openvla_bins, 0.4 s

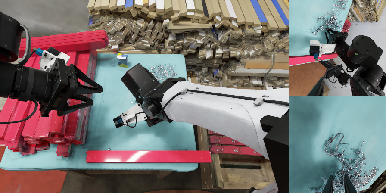R 14 38 586, -6 11 99, -41 -91 8, 20. L -115 -3 382, 71 16 69, 60 -64 -48, 43. Camera 569, 0 -48 -88

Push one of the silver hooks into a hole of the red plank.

128 129 128 128 128 128 52 128 128 128 128 128 128 113
